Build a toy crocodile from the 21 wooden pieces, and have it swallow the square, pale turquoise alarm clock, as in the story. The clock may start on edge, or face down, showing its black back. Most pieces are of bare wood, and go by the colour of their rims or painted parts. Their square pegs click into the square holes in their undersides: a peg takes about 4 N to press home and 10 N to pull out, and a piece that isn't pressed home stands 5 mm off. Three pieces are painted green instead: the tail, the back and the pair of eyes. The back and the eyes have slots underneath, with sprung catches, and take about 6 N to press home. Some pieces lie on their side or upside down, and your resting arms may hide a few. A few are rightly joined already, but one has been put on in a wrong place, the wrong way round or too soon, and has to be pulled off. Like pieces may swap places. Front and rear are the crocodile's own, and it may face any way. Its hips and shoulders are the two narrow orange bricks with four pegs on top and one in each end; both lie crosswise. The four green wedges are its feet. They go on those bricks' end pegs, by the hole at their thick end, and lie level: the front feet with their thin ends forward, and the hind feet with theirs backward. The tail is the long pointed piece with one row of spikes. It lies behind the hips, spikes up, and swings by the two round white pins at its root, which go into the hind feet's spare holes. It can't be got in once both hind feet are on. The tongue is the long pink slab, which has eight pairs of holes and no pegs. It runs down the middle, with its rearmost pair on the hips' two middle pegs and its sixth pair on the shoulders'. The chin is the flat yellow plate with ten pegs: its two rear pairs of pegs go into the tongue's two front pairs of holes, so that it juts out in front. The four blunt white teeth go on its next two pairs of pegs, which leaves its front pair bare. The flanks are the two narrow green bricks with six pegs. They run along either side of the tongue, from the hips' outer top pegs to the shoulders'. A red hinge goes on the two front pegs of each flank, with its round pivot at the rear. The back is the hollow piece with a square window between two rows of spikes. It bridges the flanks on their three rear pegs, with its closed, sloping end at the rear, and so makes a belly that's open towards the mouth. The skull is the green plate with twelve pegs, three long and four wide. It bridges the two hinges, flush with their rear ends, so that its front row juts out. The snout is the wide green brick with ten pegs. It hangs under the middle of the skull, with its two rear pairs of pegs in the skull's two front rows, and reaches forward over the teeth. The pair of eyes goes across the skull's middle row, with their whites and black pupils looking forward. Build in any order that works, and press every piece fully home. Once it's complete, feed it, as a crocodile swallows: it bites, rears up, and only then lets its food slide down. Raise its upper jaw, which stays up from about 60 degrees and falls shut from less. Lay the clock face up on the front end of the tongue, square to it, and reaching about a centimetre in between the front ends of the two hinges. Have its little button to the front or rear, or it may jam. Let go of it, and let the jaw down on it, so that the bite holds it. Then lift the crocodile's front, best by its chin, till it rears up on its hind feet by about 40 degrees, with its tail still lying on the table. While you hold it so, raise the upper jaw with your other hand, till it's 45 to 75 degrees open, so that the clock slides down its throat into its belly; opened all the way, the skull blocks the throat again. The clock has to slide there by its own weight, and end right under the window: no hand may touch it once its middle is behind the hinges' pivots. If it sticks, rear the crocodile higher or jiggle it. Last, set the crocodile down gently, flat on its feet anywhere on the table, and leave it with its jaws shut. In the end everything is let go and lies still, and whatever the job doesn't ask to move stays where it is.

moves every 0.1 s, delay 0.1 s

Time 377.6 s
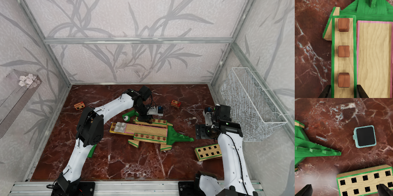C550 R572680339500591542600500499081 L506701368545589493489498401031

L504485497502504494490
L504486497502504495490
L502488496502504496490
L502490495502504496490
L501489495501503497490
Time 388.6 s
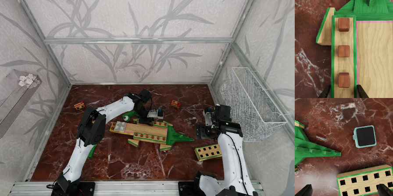C550 R572680339500591542600500499081 L508706368549586490483499401031

L498495499
L499496499
L500496500
L500496500
L500496500
L500496500
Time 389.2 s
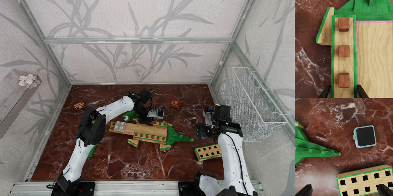C550 R572680339500591542600500499081 L507706368548587491483499401031

L500497500
L501497500
L501497500
L501497500
L501497500
L501497500
L501497500
L501497500
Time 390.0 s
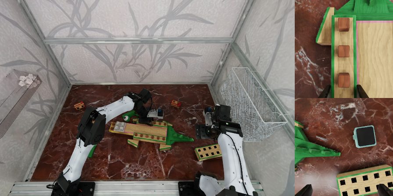C550 R572680339500591542600500499081 L507706368548587490484498401031

L500497500
L500497500
L499500500
L498503499500500501490
L496505499499500502490
L497505499499500502520
L497505499500500502520
L498504500500501501518
L500505501
L500508500
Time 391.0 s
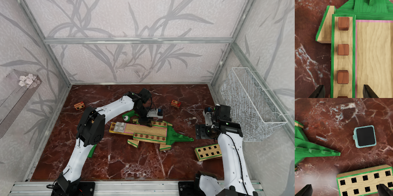C550 R572680339500591542600500499081 L506704367547588491486497401049

L500510500
L500510499
L500510499
L500510499
L500510499
L499510499
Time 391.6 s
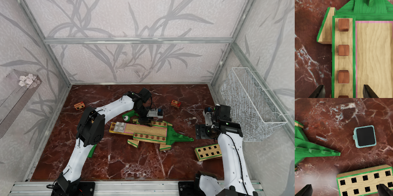C550 R572680339500591542600500499081 L506704368548588491485498401049

L499510498
L499509498
L499507499
L499506499
L499506499
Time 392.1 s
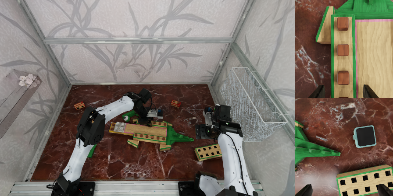C550 R572680339500591542600500499081 L506705368547588491484499401049

L500504499
hold
hold
hold
hold
R499501508501498500470 L498497500
